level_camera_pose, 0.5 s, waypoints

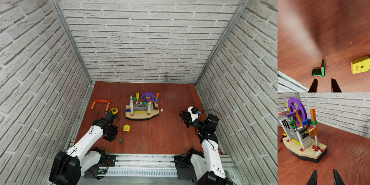R 316 706 370, -62 22 75, 77 0 64, 25. L -161 852 258, 23 97 4, 38 -13 92, 21. Camera 915, 1 79 62, 100 -2 0
R579676343438522575577500564025 L460713315523597504538487592021

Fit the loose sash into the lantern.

L462723314522597505537487592020
